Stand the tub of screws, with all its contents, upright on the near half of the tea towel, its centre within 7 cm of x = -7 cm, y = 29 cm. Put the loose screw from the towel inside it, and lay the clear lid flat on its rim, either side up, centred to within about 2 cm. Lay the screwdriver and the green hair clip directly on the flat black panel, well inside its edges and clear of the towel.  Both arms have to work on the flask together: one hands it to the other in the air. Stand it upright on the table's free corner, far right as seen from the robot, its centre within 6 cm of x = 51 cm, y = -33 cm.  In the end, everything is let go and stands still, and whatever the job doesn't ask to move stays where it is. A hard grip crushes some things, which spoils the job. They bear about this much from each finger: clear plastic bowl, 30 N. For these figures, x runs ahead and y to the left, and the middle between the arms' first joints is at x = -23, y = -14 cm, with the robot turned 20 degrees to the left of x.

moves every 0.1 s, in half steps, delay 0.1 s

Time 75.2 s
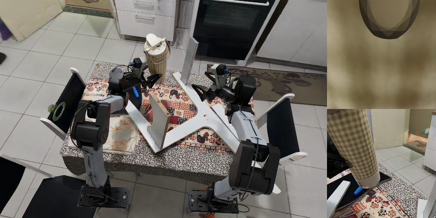C559 R543658384424509564565502576092 L502664402589486544546510412076

R467520511499478514500 L550582501476522504490
R473520507495482513500 L544586499474518505490
R476518504495486511500 L538590500474514505490
R478518504495488509500 L533596505472512505490
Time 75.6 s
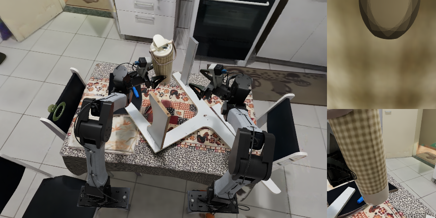C559 R540659387418501557557499582092 L508664400593487534535510407076

R480518504495488507500 L531598507472510505490
R483518506495490507500 L529598507472508505490
R483516506497490506500 L529596507472508505490
R483514506497490506500 L529594507472508505490
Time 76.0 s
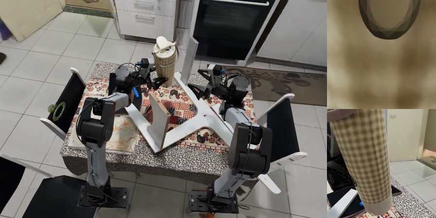C559 R538660388416498554554500584092 L511665399595488529530509405076

R484512504494492505500 L525590509474506505490
R488510503494494503500 L519588510474502505490
R490504503 L515586512474500505490
R490502503 L513586513476500504490
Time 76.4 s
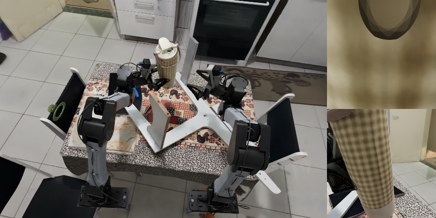C559 R538662388415497552552501585092 L512666398596489526527508404076

R490502503 L513584513476498504490
R490502503 L513584513476498504490
R492502503 L511578513478498504490
R496500502 L507560511484498502490
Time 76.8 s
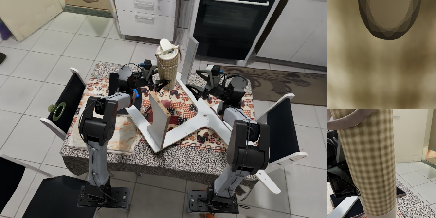C559 R537662388414497551551502586092 L514671398596492526526503403076

L501534508492496501490
L498510502
hold
L499498494
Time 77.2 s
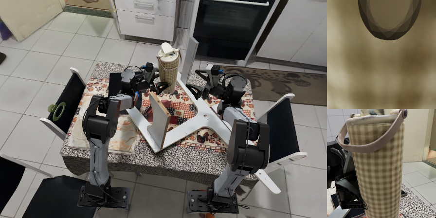C559 R536662388414497551551502586092 L514677400596494528528498404076

L499498494
L499498494
L499500494
L499500494
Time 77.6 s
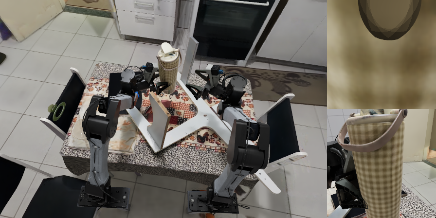C559 R536662388414497551551502586092 L514677400596494528528498404076

L499498494
L500494496
L500492496
L500492498
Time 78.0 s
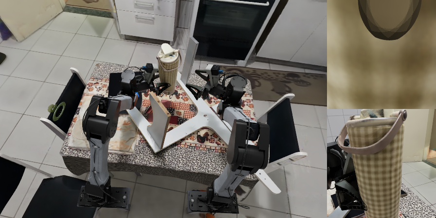C559 R536662388414497551551502586092 L514678400596494528528497404076

L502492498
R478488516509496507500 L500492498
R455474531515492512500 L500492498
R458482526507492513500 L500492498
R457494527498494516500 L500492498
R455494533500496520500 L500492498
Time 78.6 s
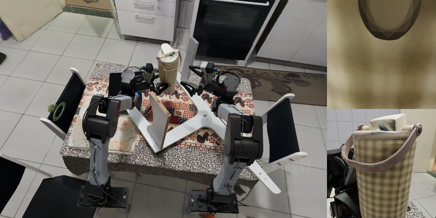C559 R529659391411490544545495589092 L514678400596494528528497404076

R465496528498500516500 L500494498
R465502530491502513500 L500494498
R471492529497506508500 L500492498
R467490530501508506500 L500494500
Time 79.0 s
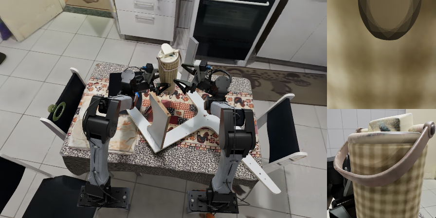C559 R521660395410484540541498591092 L514678400596494528528497404076

R478496522498508504500 L500494500
R486502520498508504500 L500494500
R492506521500510502500 L500494500
R490510519500508502500 L500494500
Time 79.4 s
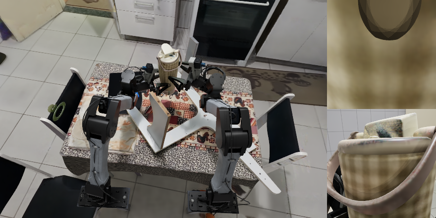C559 R516659397410484540541501591092 L514678400596494528528497404076

R488508517500508502500 L500494500
R490506515502508500500
R491506515502508500500
R491504515502508500500
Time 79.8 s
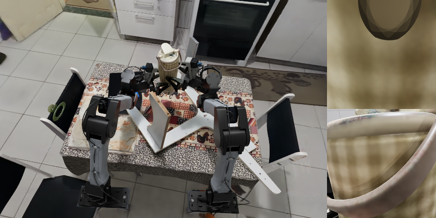C559 R513661399410484541541503591092 L514677400596494528528498404076

R493506515502508500500
R499504512504508500500
R503500510504508500500
R505500510504506500500
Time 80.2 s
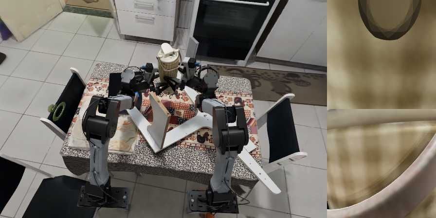C559 R512662399410485541541504591092 L514677400596494528528498404076

R505498510504506502500
R505498508504506502500
R505500506504506500500
R504498504
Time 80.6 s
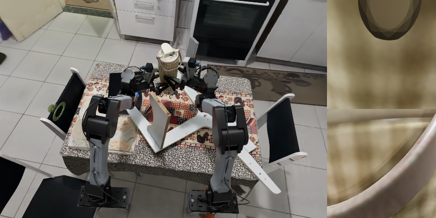C559 R512662400411484543543503590092 L514677400596494528528498404076

hold
hold
hold
hold
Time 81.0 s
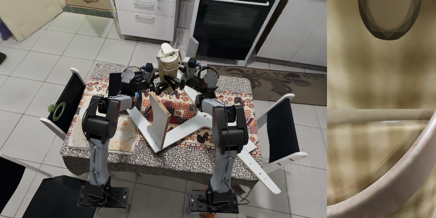C559 R512662401412484544544502590092 L514677400596494528528498404076

R500500498498500500460
R500500498498500500460
R504500502498502502460
R504500502498502502460
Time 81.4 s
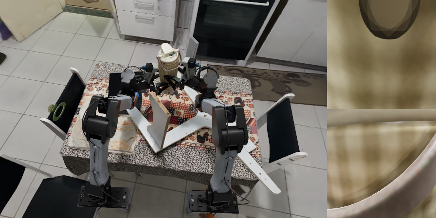C559 R512662400411484543543501590082 L514677400596494528528498404076

R504500502498502502460
R504492502 L500508498
R504486502 L500516498
R502478502 L500524500500502500516
R502472502 L500532500500502500516
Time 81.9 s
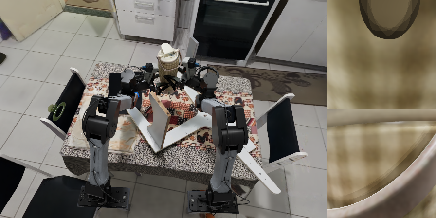C559 R512662400411484543543501590083 L514677400596494528528498404077

R504470502 L496538498498502500514
R504450498512502501490 L494574501480502504500
R526448501514502501490 L467572493477496506500
R551446505516502500490 L444572484473490511500
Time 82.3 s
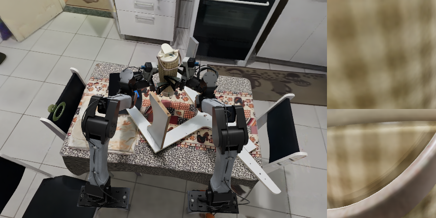C559 R512665401411487544543510590083 L513672400596489528529508405091

R567446507518504500490 L423568476469486515500
R581444510520506500490 L413572477470484517500
R581440506520510500490 L411592477468484517500
R574434498522512500490 L413616475462484518500
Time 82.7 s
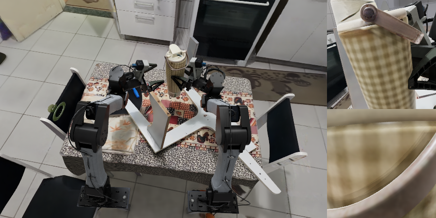C559 R522667403413489548546511588083 L502665396593494536536509407091

R565424489526514499490 L417612472461484516500
R562420481526516499490 L420590468465486514500
R546414481526512499490 L443582474471490511500
R553410485528518497490 L441594474467490509500
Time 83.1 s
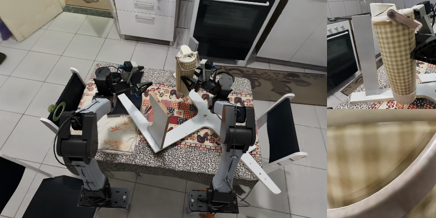C559 R533670404417490554553513584083 L489663392589502545545508411091

R561406488532522497490 L433616475457486510500
R573408488532528497490 L417622474453482511500
R582404492534530495490 L413608475459482512500
R582398494536532494490 L415596477463482512473
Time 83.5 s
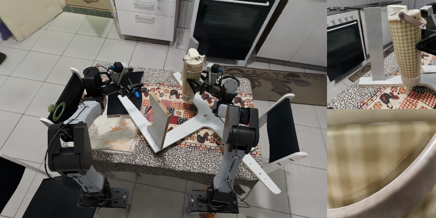C559 R542675405423491563561516577083 L478663388584510553552505415091

R578394494537530492490 L415594479465482512473
R574390494537530490490 L414596481465482510486
R572390495537528490490 L410594485465480510500
R574390496539530488490 L410594487463480510500
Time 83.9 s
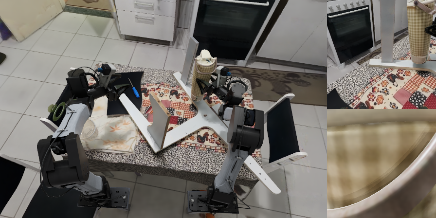C559 R555678407434492574573516567083 L465664383577520560561501421064

R574388498539530488490 L408592485463480510500
R575388502539530488490 L410592483463482510500
R575392504537530488490 L408594481465482508500
R573396509537528486490 L410588481467482507500
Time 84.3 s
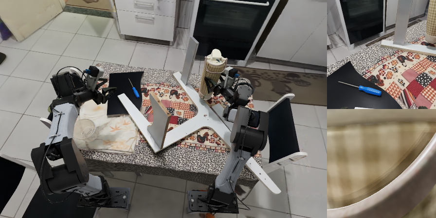C559 R567678409446491583582513555083 L451667380568532566570497429064

R576400512535528486490 L411584477465482508500
R576404516535528486490 L413580475464482506500
R577406522535530486490 L411580473466482505500
R579410528535530484490 L411582473464480504500
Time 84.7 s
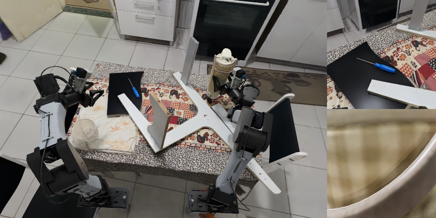C559 R578679410458491590590511543083 L436667376557542570578498437064

R580408530535530484490 L411584471464480502500
R580404530535530484490 L411584471462480500500
R580404530535530484490 L411588471462482498500
R578404530533528485490 L411592473461482496500
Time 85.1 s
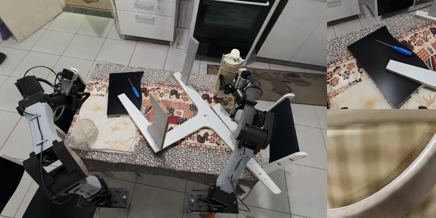C559 R589683415472491596595509529083 L423666371544551574585502448064

R576406530533528485490 L409600471459480494500
R576406532533528485490 L410602469457480492500
R576404532532528483490 L410600469459480492500
R574402535532528483490 L410600469459480490500
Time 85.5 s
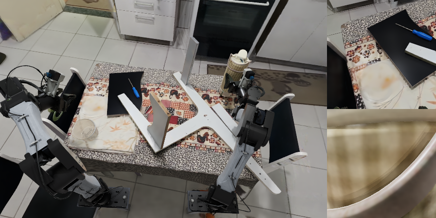C559 R599687420486491599599508515083 L408666367531560574590506458064

R574398535532528483490 L410600467459480488500
R570402533532526483490 L412602465458480486500
R567412529530526483490 L412602465460478486500
R550412517529518485490 L441602474464486482500
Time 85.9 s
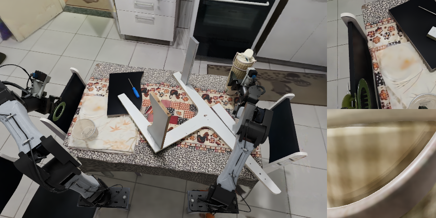C559 R609690425498489599600506502083 L394665363517567572594510468064

R541434508523514486490 L449604475466486479500
R533452505519510488490 L453604477467488477500
R532466503517510488490 L449604475467486477500
R530470503515510490490 L460606478469488475500
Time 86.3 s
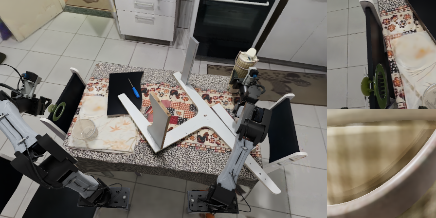C559 R612690427503487599600505498083 L387665360509571570595514474064

R528478501513508491490 L470610479469490473500
R528484501511508491490 L476614478469492469500
R526488501509506491490 L476614478469492469500
R526492499507506493490 L478614480471492469500
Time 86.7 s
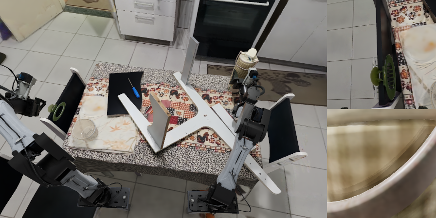C559 R612690427504483598600503496083 L381666358504574567596515478064

R524496500505506493490 L482612482473492469500
R524500500505506493490 L484612482473494469500
R524504500504506496490 L484614482473494469500
R524506500504506496490 L486612483473494469500
